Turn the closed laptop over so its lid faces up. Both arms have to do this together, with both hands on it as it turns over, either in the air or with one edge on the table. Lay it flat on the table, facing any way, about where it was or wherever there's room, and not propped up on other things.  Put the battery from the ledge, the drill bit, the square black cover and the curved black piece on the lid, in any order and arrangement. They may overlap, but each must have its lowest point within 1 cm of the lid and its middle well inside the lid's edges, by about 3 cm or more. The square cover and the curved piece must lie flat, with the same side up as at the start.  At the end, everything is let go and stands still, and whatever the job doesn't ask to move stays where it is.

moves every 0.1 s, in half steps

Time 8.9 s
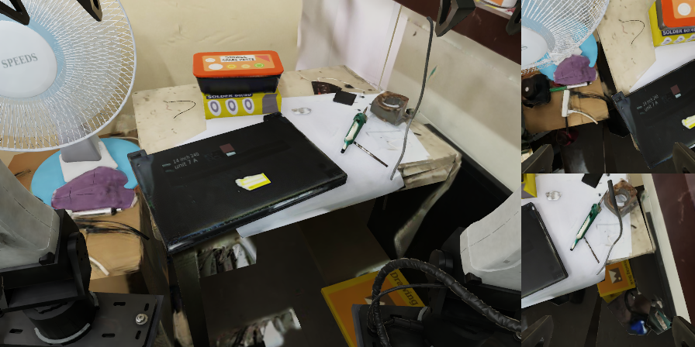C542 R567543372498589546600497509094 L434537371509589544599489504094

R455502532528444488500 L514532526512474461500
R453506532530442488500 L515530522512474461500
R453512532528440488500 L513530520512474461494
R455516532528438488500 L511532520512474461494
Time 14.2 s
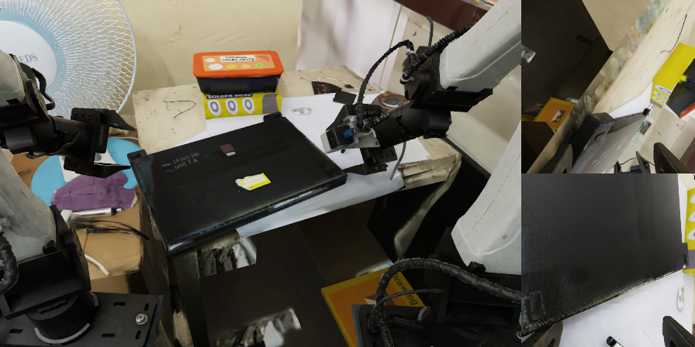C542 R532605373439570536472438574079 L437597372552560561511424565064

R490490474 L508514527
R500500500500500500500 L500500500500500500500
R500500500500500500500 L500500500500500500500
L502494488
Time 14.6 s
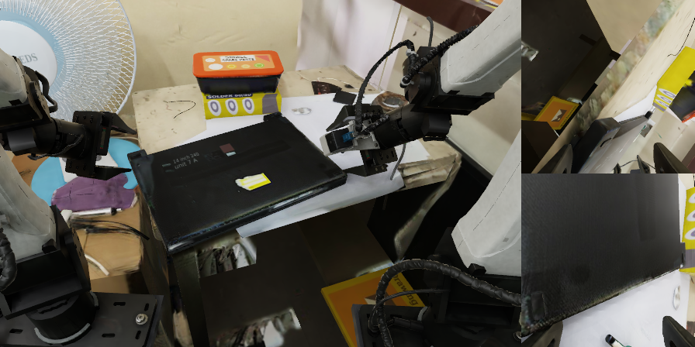C542 R532605373440570538471436572079 L437599372552561560510426567064

L505492491
L505492491
L503490494
L503490494
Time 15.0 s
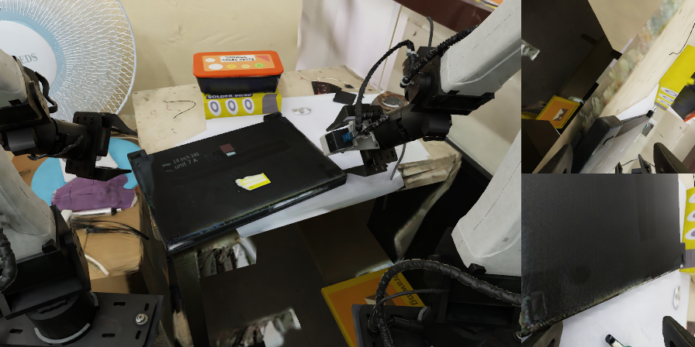C542 R532605373440570538471436572079 L437599372552561559510426567064

L503492494
L505490495
L505494495
L505500495
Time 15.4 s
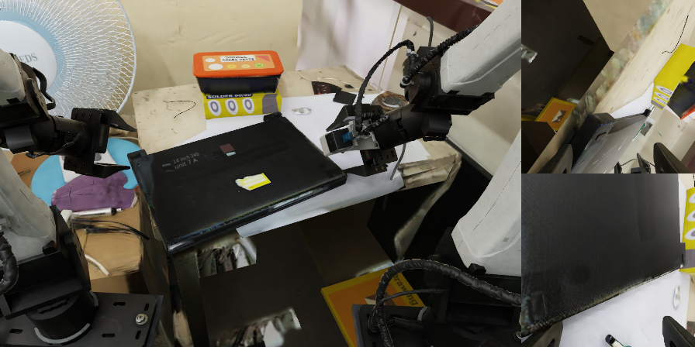C542 R532605373440570538471436572079 L437597372552560561511425565064

L505506493
L503506494
L503504496
hold
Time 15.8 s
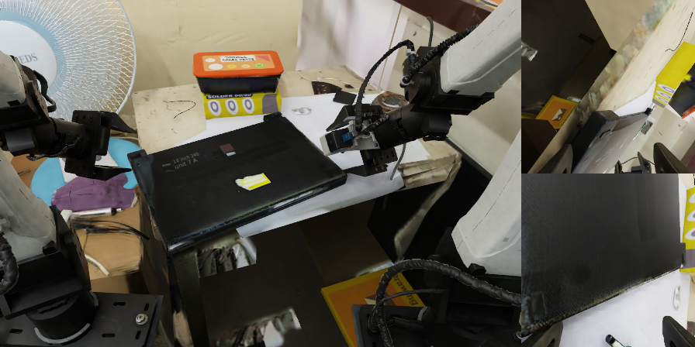C542 R532605373440570538471437572079 L438598371552560560511425566064

hold
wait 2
R496496501 L501498506
R494492501498500502500 L503496510502500500500
R494490499 L502496514
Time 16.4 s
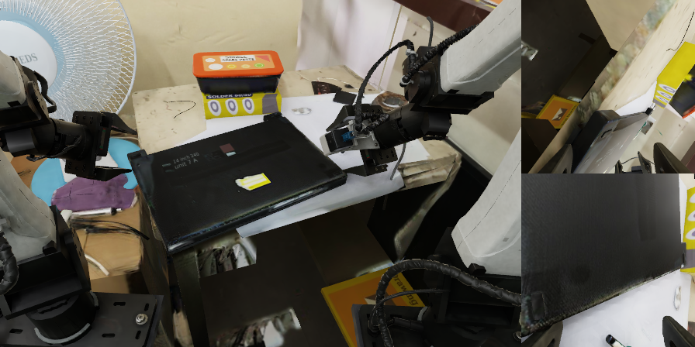C542 R532605373440571537471437572079 L438598371552560560511425566064

R495486495495502503500 L502496516504500503500
R493488491 L499496522506498503500
R494488487495502505500 L498496526506498503500
R493488479495502505500 L500496530506500503500
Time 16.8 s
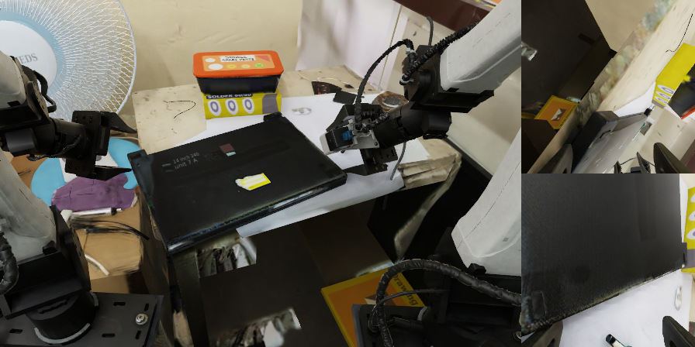C542 R532605373440571537471438573079 L438598371552560561510425566064

R492488471493502505500 L501496536507500505500
R489488462493502505500 L501496547509500505500
R488490454493502505500 L502496555509502505500
R486494439493502505500 L503492561509502505500
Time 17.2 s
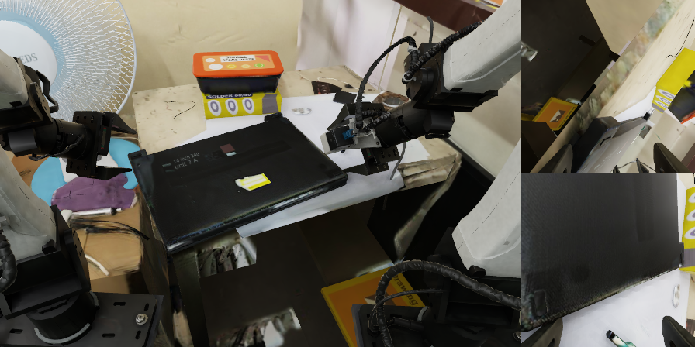C542 R532604371441571538471437573079 L437599372551561561509426567064

R486498429493502507500 L507488566511504506500
R480500426491500509500 L510484568512504504500
R474504426488498510500 L511482576514504504500
R470506427486498512500 L513480581516504504500
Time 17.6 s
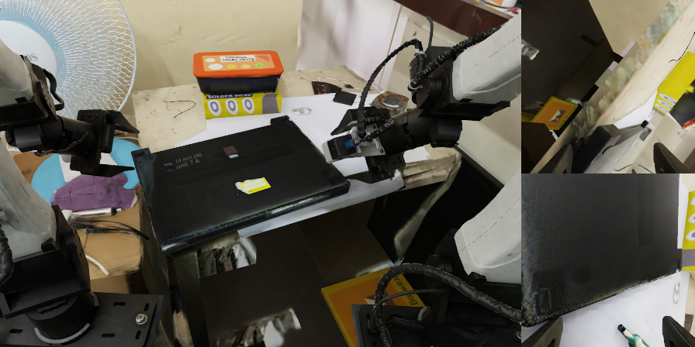C542 R533603366444572541471436571078 L438600374551562559508428569064

R500500500500500500500 L500500500500500500500
R500500500500500500500 L500500500500500500500
L504498488
L501492494
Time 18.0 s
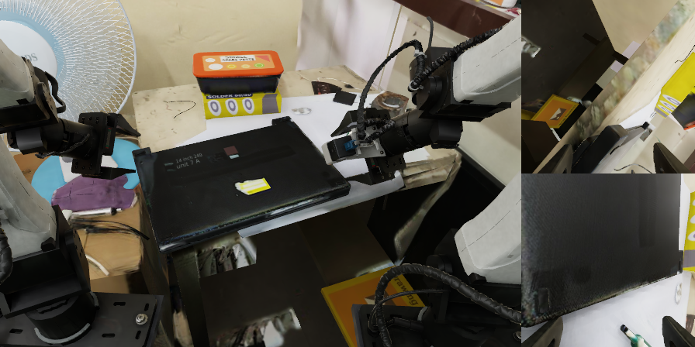C542 R533603366444572540471437572078 L438601374552563558507429570064

L501494496
L500496498
hold
hold
R496502501502500502500 L502492500504502503500
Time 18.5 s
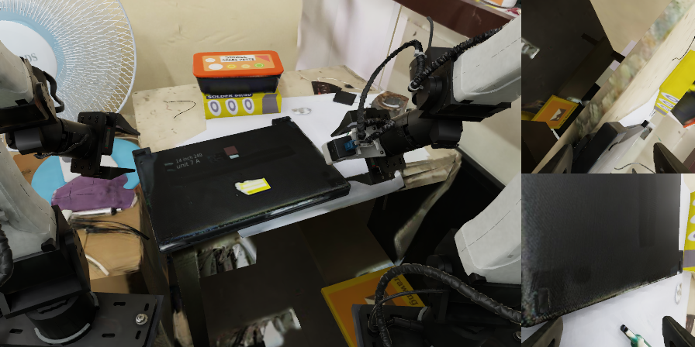C542 R533603366444572540471437572078 L438601373552562559508428569064

R492506501499498506500 L504486503506502503500
R491506495497498508500 L505484505508504503500
R490508488495498509500 L509488505510504503500
R488508482492496511500 L511492508509504505500
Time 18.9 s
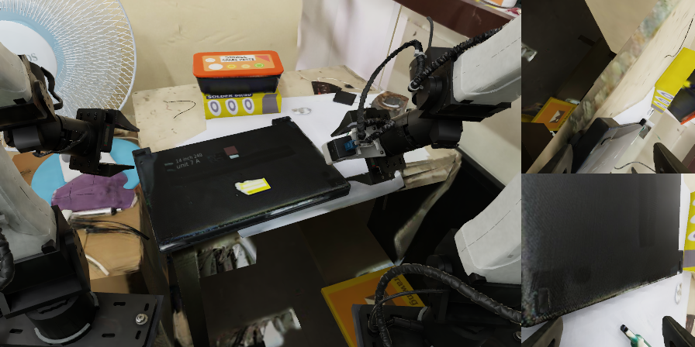C542 R533603366444572540471437572078 L438599373551561560509426567064

R485508476490496513500 L511492510511504506500
R484508469492496513500 L509488520511504506500
R481508463492496513500 L509488523509502505500
R483508451492496513500 L510488528509502505500
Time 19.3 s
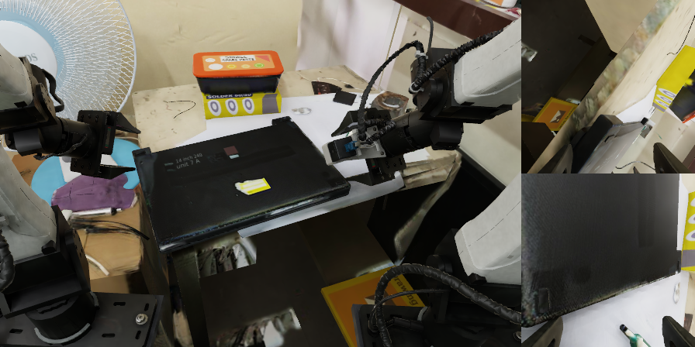C542 R533603366443571542471435571078 L439599373551561561510426566064

R484508441490496513500 L512488530509502505500
R485510435486496512500 L514488530510502503500
R483512435484496512500 L514488530510502501500
R483512437482496512500 L514488530510502501500
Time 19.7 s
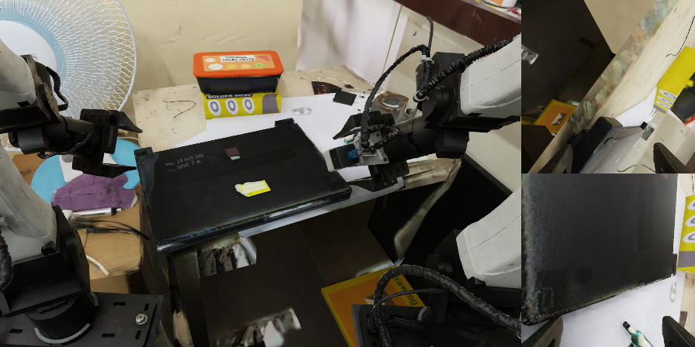C542 R533603363444570544471433569078 L439599374550562561511426566064

R481514437482496514500 L514488530510504499500
R481514437480496513500 L516488529508504499500
R479514436480496513500 L516488529508504499500
R479516434480496513500 L516488529508504499500
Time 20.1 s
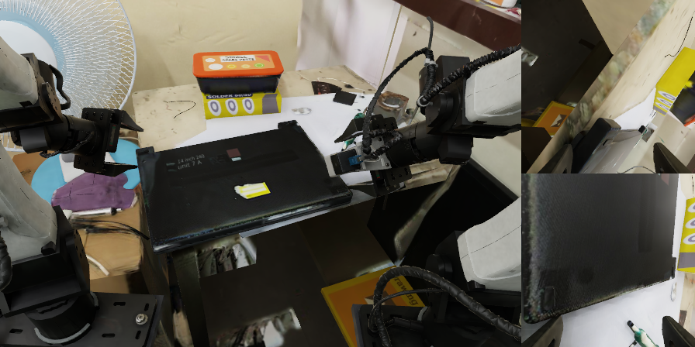C542 R533603360444570545471433568078 L439599375549562561512426566064

R477516434480496513500 L516488529508504497500
R478516440478494513500 L516488527508504497500
R476518440476494515500 L516490527507504497500
R476518440476494515500 L518490527507504497500
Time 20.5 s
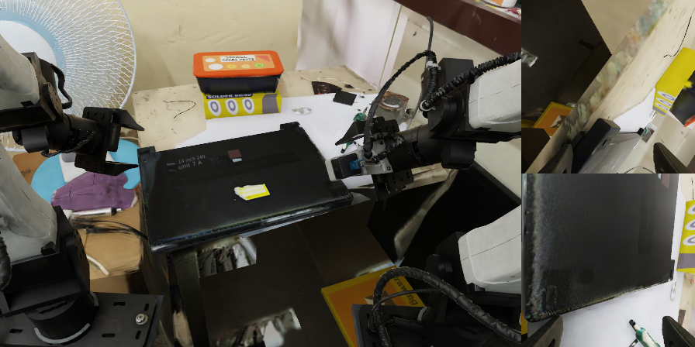C542 R533602358444569546471432568078 L440599375549562562512425566064

R477518436476494515500 L518490529507504497500
R475518436478494515500 L518490529507504497500
R476518440478494515500 L516490527507504497500
R476518444476494515500 L517488525507504497500
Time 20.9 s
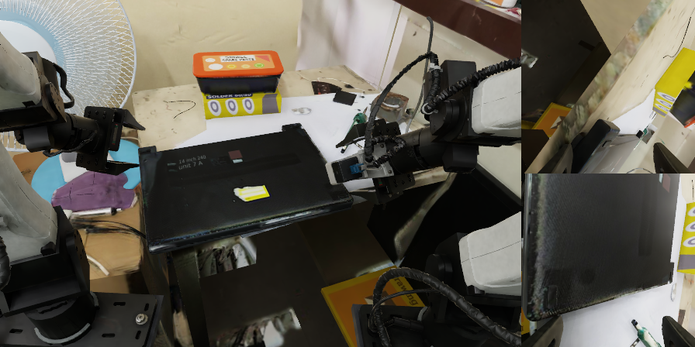C542 R533602356445569546471432567078 L440599375548562562512425565064

R475518448476494515500 L517488525507504497500
R477518448476496515500 L517488525507504497500
R477518448476496515500 L515488524507506497500
R477518450476494515500 L515488522507506495500
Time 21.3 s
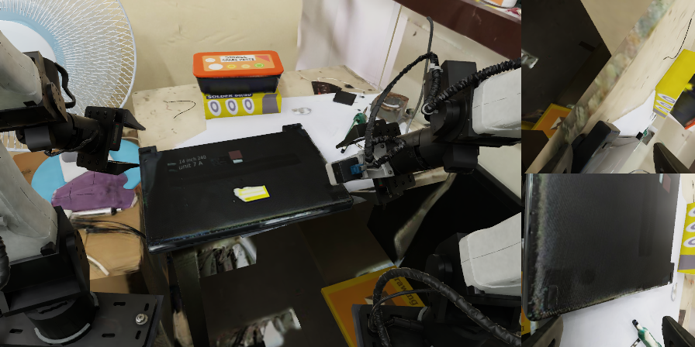C542 R533602356445570546471432567078 L440599376548563562512426566064

R477518450476494515500 L515488522507506495500
R477518452476494515500 L515486520509506495500
R477518452478494515500 L515484520509506495500
R477518452478494515500 L513484520509506495500
R477518452478496515500 L513484520509506495500
R477518452478496515500 L513484520509506495500
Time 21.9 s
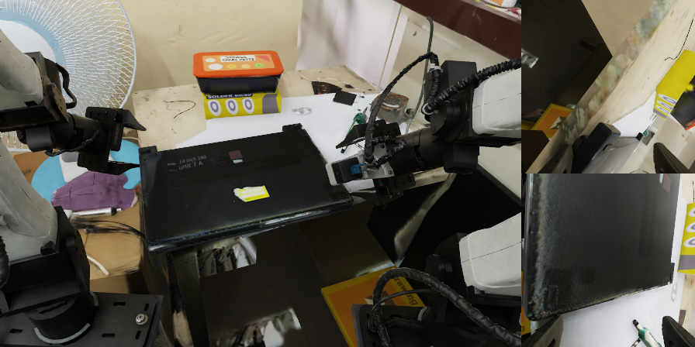C542 R533602356445570546471432567078 L440600376548563562512426566064

R477518452478494515500 L513484520508506497500
R476518454478494515500 L514484518508506497500
R476518454476494515500 L514484518508506497500
R476518454476496515500 L514484518508506497500
R476518454478496515500 L514484518508506497500
R476518454476494515500 L514484518508506497500
R476518454476494515500 L514484518508506497500
R476518454478496515500 L514484518508506497500
R500500500500500500500 L500500500500500500500
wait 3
R508502501499502506500 L497500493500502500500
R516506502499504510500 L492502487500504500500
R525510506499508522500 L490496484503506496500
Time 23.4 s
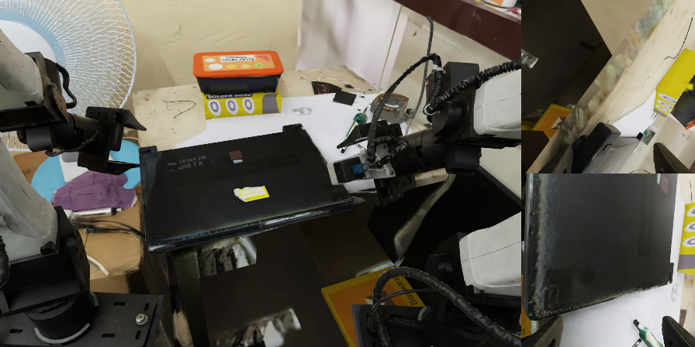C542 R533602356442568545474432569078 L440599376548562562513425565064

R529514508499512532500 L489490480507508493500
R530524514505512537500 L489488464510508483500
R529524522515510536500 L489490450513508480500
R524522528526506532500 L494496428514504474500
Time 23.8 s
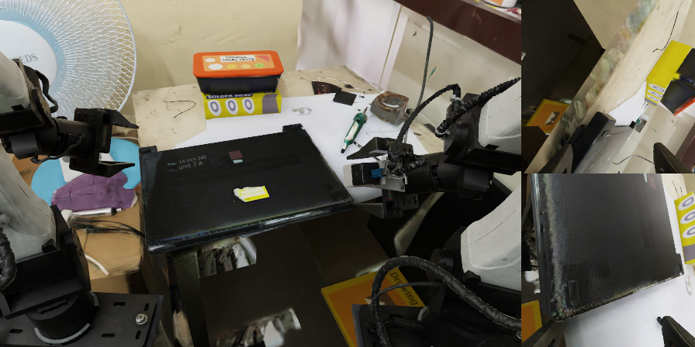C542 R535606354431556545495434575078 L438598373555553564508420560064

R522518531533502525500 L503498422514502474500
R521508535538502516500 L507496426514502476500
R525496540538502503500 L507492451512502484500
R525494538537504497500 L510494457510502485500
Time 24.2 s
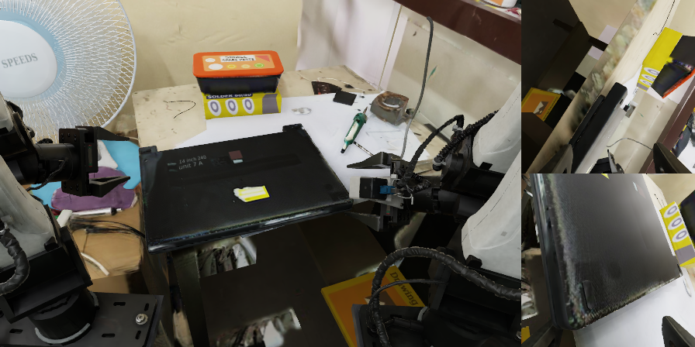C542 R534608354423542548505429570078 L438598364560542568498416554064

R527496534533504497500 L512498457508500487500
R526506528527506498500 L510500457506498487500
R527508524523508495500 L510500461504496488500
R527506524523508493500 L509500467503498490500
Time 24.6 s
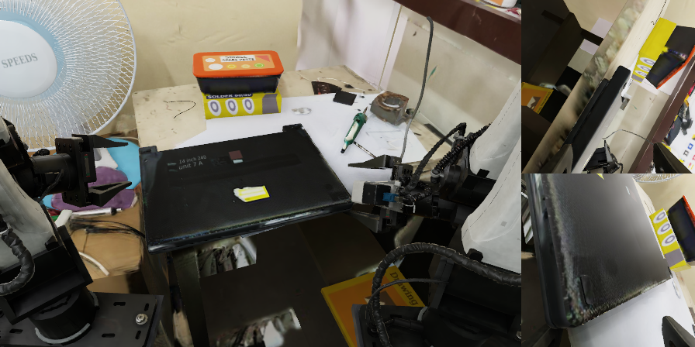C542 R534609355420534550508424565078 L439598360562535570493414550064

R527504524521508493500 L509502467503498490500
R527506526519508493500 L509504467501496490500
R527508524517508494500 L511506465499496490500
R525508522515508492500 L510506471497496492500
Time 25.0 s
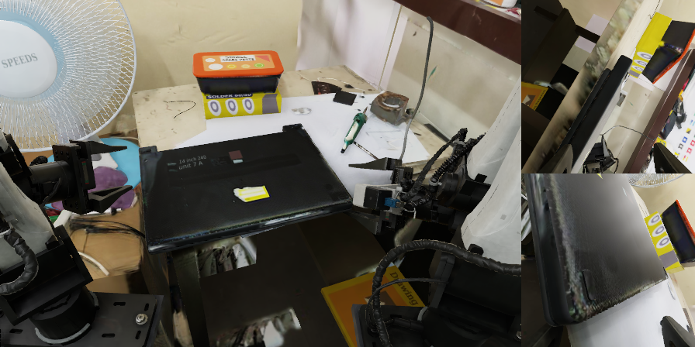C542 R534610356419529551510422561078 L440598357563531571490413547064

R525506520513510492500 L505502479499498494500
R525502520512510490500 L505502482
R524504518510510489500 L504504484497498495500
R524506518508510489500 L504504486495496495500
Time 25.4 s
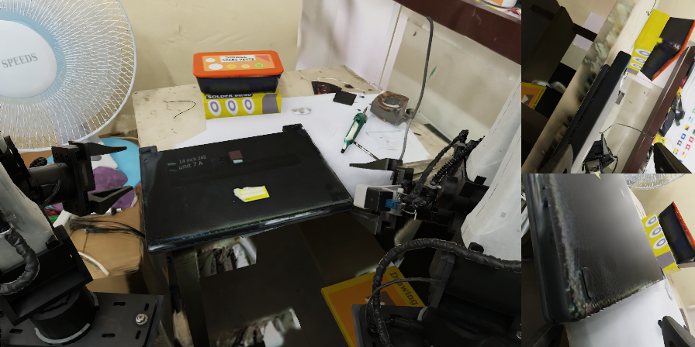C542 R534609356419528552511420559078 L440598357563530571489412546064

R524506518508510489500 L502506486495496495500
R522508515506508489500 L504506486495496495500
R516508512503506490500 L503504490
R511508510503506490500 L503502494
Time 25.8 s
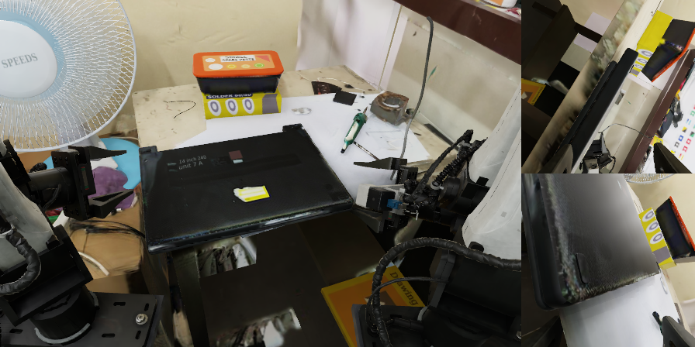C542 R536610358421528555511419557078 L440599355563530572487413548064

R509506509503504492500
R505504505501502494500
hold
hold
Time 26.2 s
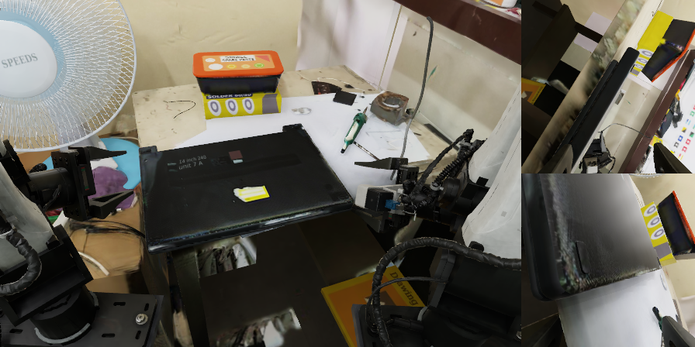C542 R537611359423530556509418556078 L440599355563530572486413548064

hold
hold
hold
hold
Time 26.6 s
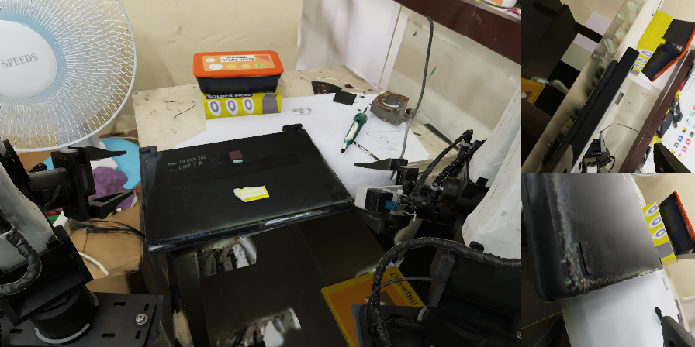C542 R537611358423530556509418557078 L440599355563530572486413548064

R500496502
R501496504
R501496504
R501496504
R501496504
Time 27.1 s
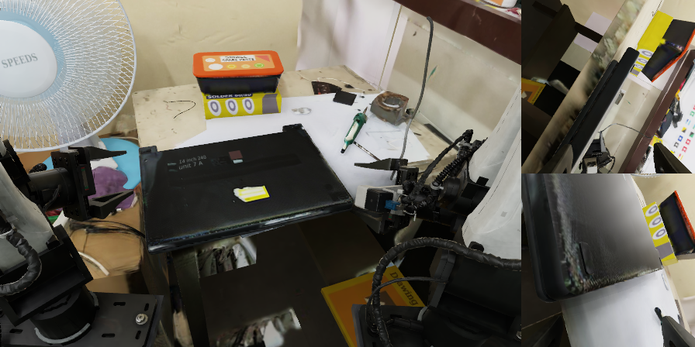C542 R537611358423530556509418557078 L440599355563530572486413548064

R501496504
R500498502
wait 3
R477500493500490502500
R453500487500482502500
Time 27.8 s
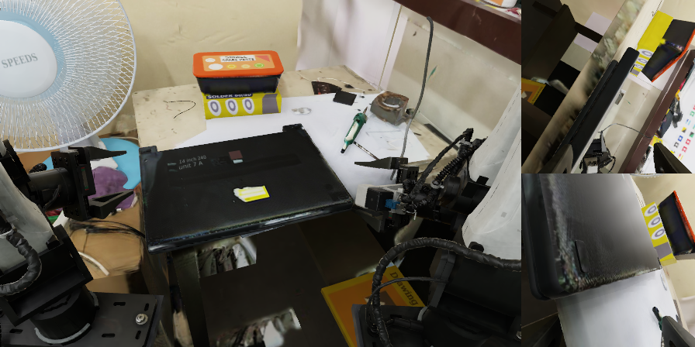C542 R536611358422530555508418557078 L440599355563530572486413548064

R446500484502476500500
R446500482500478502500
R460500486500482502500
R466500487500486502500
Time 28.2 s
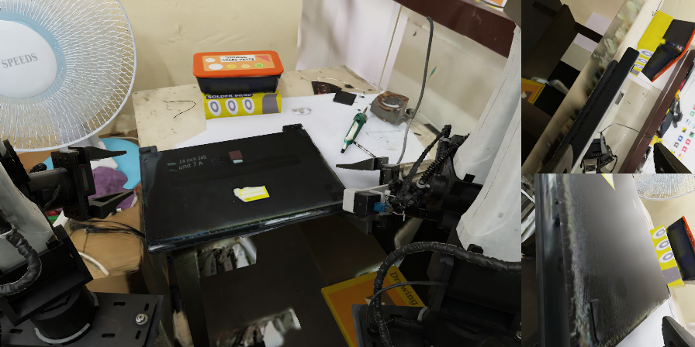C542 R529611355416530546501418557078 L440599355563530572486413548064

R471500488500488502500
R475500488500490502500
R483500492500494502492
R489500494500496502492
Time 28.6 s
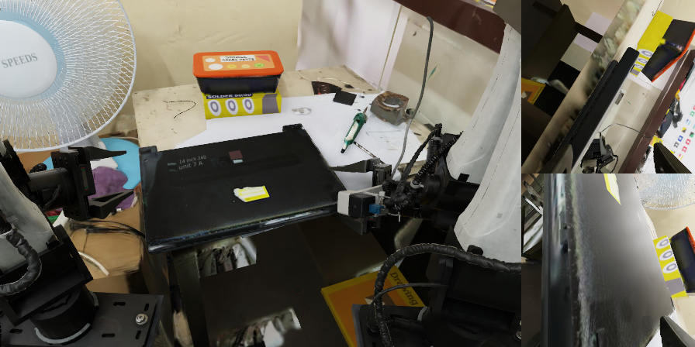C542 R526611354414530542499418557073 L440599355563530572486413548064

R495500495500498502484
R495500495498498502484
R495500495498498502484
R495500495498498502484
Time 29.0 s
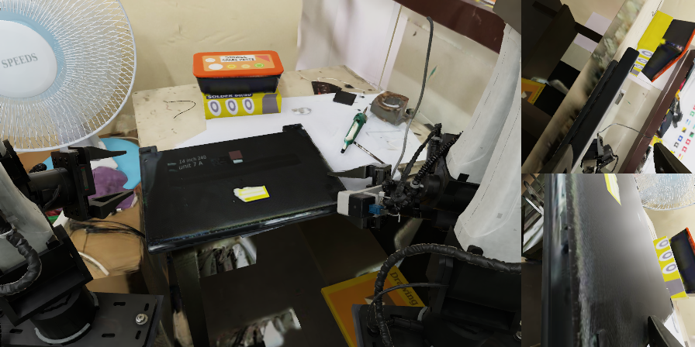C542 R526611354414530542498417555054 L440599355563530572486413548064

R494500497498498502484
R495504495493500503486
R493506491485502506488
R494508489481502507490
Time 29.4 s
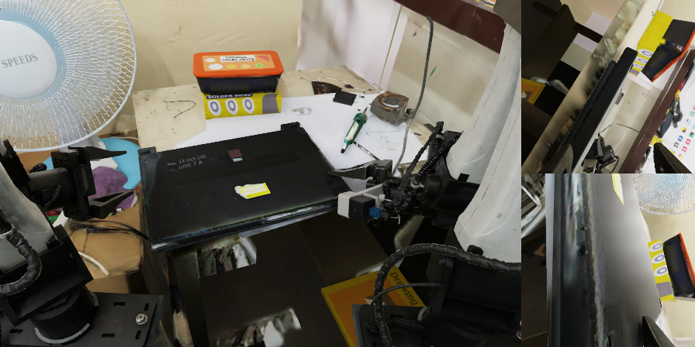C542 R527610356414529543495413548047 L440599355563530572486413548064

R492510487478502509491
R492510487477502509492
R492510487477502509492
R491496480474500512490
R489482476471500516490
R489464478476500515490
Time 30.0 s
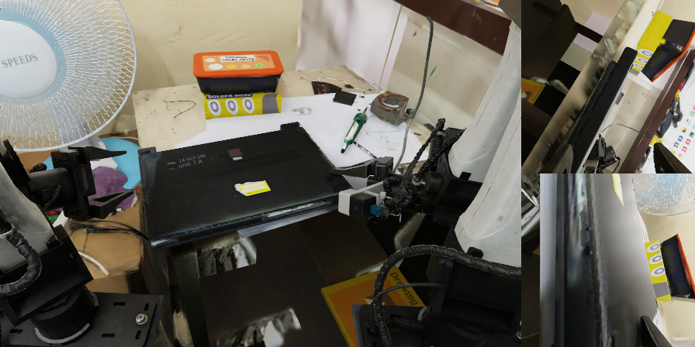C542 R527608356415529543495412548043 L440599355563530572486413548064

R488454482478500515484
R488448488482498514484 L512500500500506500500
R487446494484496512484 L524500499500512500500
R484446500482496510484 L547500495500524500500
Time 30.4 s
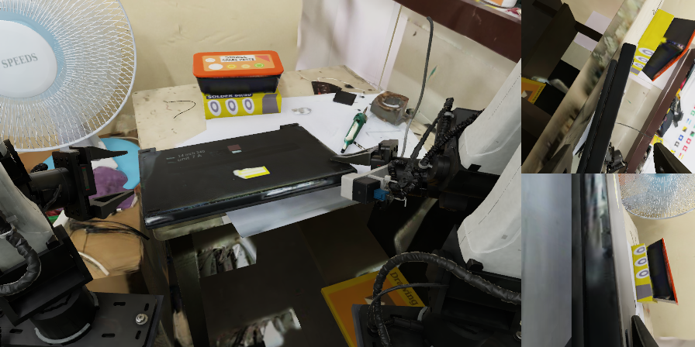C542 R526599357415528544494410544029 L442599355564530570487413548064

R483442508485496508484 L566500491500532500500
R486460502482496510484 L577500487500538502500
R488484496476498511485 L581500481500540500500
R491490493480498513492 L552492487500526500492
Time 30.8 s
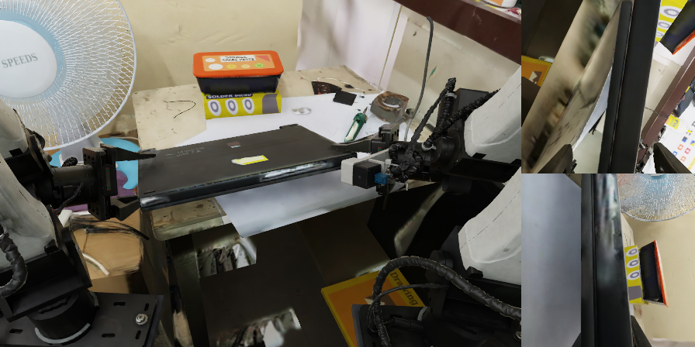C542 R526594358415529544492410543024 L453599354577530556498413550062

R491490495480498513492 L523486495500512500492
R491490495480498513492 L504486499500502500484
R491490495480498513490 L502490500500502500484
R491492493482498514490 L502494502498502500484
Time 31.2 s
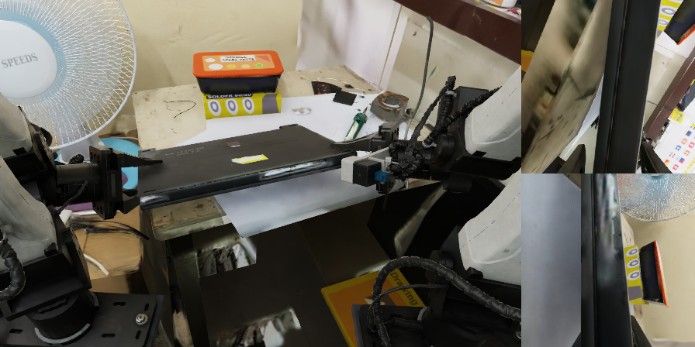C542 R526594358415529544492410544024 L455597353578530554499413549041

R491494493482498512490 L502496502500502500484
R491494493484498512490 L501494504500502500484
R491494493484498512490 L499496504500502502484
R491496493484498512490 L499498504498500502484
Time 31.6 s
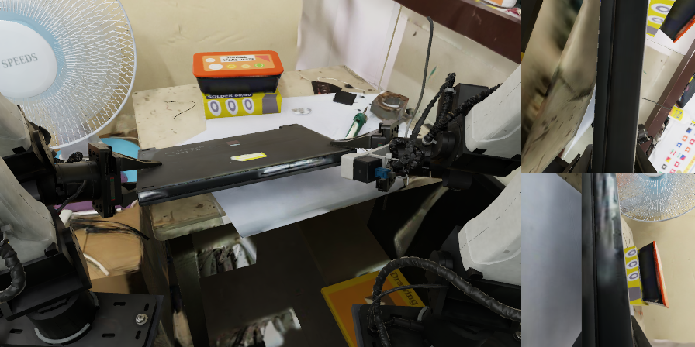C542 R525592359414529543493411545023 L454596354579528555500411546028

R493500491484498510490 L500502500492500499485
R495506489487500508490 L503506496490500499486
R497508490487500506490 L503508494488500498492
R498510488489500506490 L505510495488500498492
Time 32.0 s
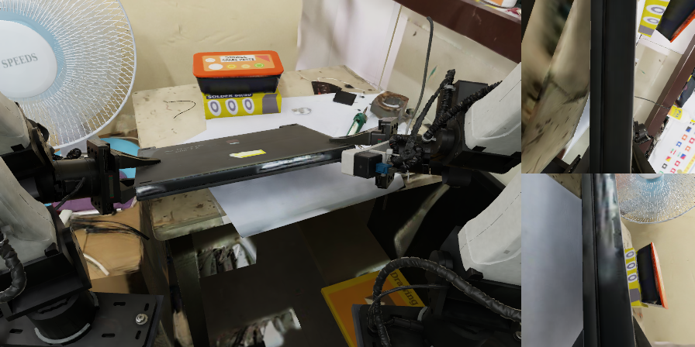C542 R525592359414528542494411546023 L454595355579528555500411545027

R494492497486500502490 L500500502480490499492
R493476505482500499490 L497492508472482498490
R489458508472500496490 L493480509460474494490
R487448508469500491490 L487480506452470493490
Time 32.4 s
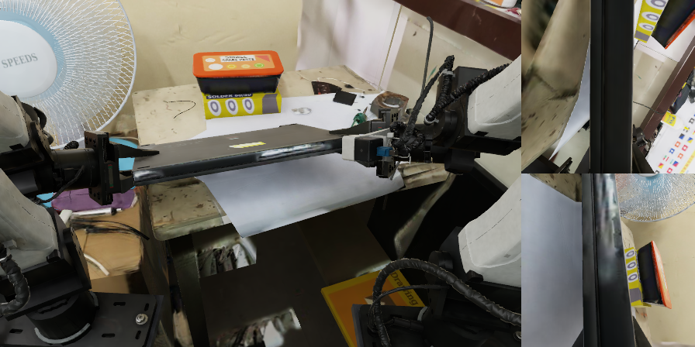C542 R525587361414532540493416553023 L454591356576531558496414551025

R482440497462500484490 L483482490447470490490
R480436485458498482490 L482482473443470490490
R480442471458496482490 L482488457443472492490
R483450461462494484490 L483492447448476495490
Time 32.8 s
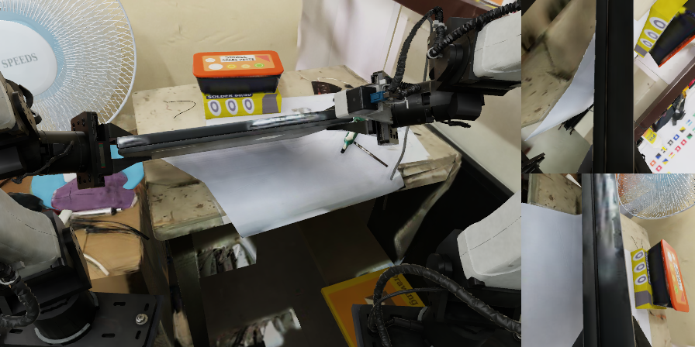C542 R522578361417546531487430571023 L451586354570539560483427567023

R486460458469494488490 L487498448456480498490
R488468458475496488490 L489504452462486501490
R490474458479496491490 L488506458467488503490
R492478460481498493490 L489506464469492504490
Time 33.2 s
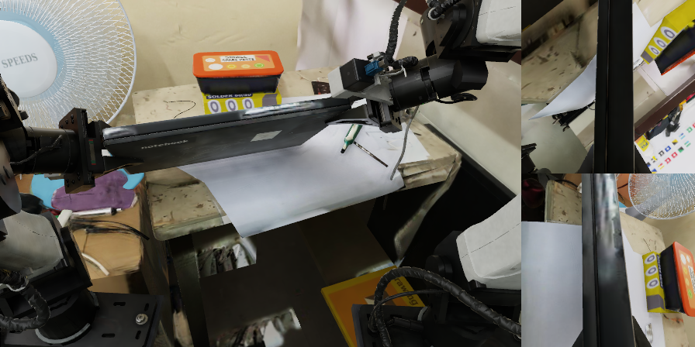C542 R520573357419554524483441579023 L450584348568545558478437575022

R493482463482496495490 L489506466473492504490
R493482463484496496490 L488504468475492505490
R493484463484496496490 L488506470475492505490
R493482463484498496490 L488504470477492505490
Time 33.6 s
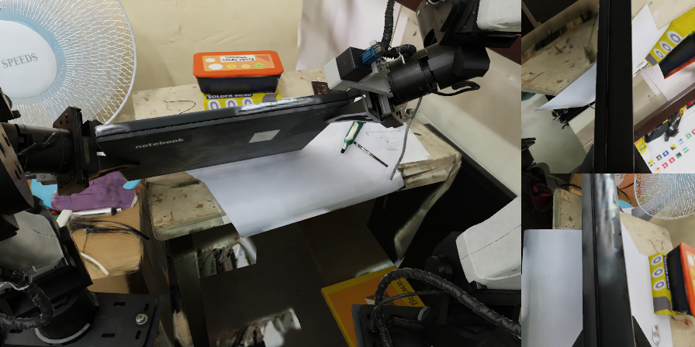C542 R519571355421557520482446582023 L449583346567549556476442578023

R495486465486498498490 L489504476479494505490
R496490469490498499490 L491506480483494504490
R498492473492496499490 L492508483485496504490
R498492473494496499490 L492510485487496504490
